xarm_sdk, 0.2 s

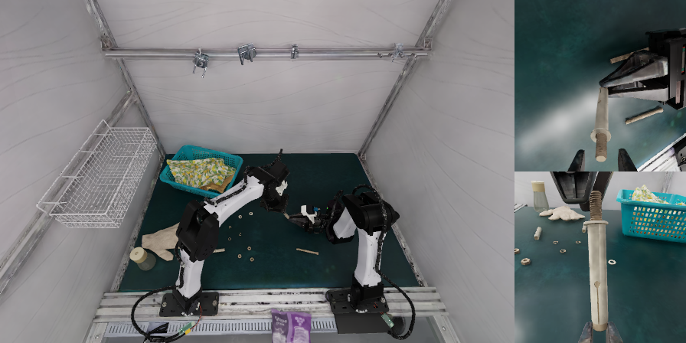R 305 -90 58, 16 98 -10, 99 -15 7, 10. L 297 -38 143, 3 -39 -92, -38 -86 35, 24. Camera -126 68 882, 65 -2 -76, -2 -100 1
right.set_servo_cartesian([304.8, -90.5, 58.1, 145.2, -83.2, 115.9])
right.set_gripper_position(93)
left.set_servo_cartesian([296.6, -38.1, 143.1, 158.9, -9.8, -19.9])
left.set_gripper_position(220)

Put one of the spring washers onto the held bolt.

right.set_servo_cartesian([304.8, -90.5, 58.0, 145.5, -83.2, 115.6])
right.set_gripper_position(0)
left.set_servo_cartesian([297.6, -15.5, 169.6, 159.7, -10.4, -20.5])
left.set_gripper_position(215)
